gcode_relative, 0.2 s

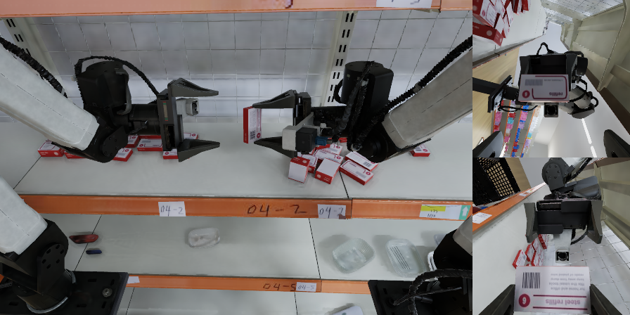R 251 -23 169, 5 100 -7, 34 5 94, 64. L 243 63 184, 2 -100 -2, 30 -1 95, 92. Camera -178 -6 473, 74 5 -67, 4 -100 -3

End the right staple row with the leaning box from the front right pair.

T1 G91 G1 X0.5 Y0.1 Z0.0 A-0.1 B0.4 C0.1 S50.6
T2 G91 G1 X0.0 Y0.0 Z0.0 A0.0 B0.0 C0.0 S92.8
